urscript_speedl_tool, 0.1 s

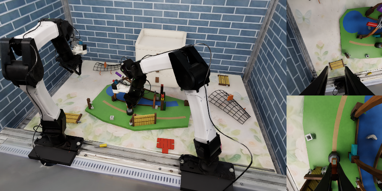R -61 636 735, -26 96 9, 39 1 92, 12. L -325 495 819, 12 97 22, 89 -1 -45, 41. Camera 704, 0 62 79, 100 0 0

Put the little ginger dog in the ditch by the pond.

speedl(in_tool([0.031, -0.002, 0.010, -0.02, 0.02, 0.07]), a=5) # right
rq_move(229) # right
speedl(in_tool([0.000, 0.000, 0.000, 0.00, 0.00, 0.00]), a=5) # left
rq_move(139) # left
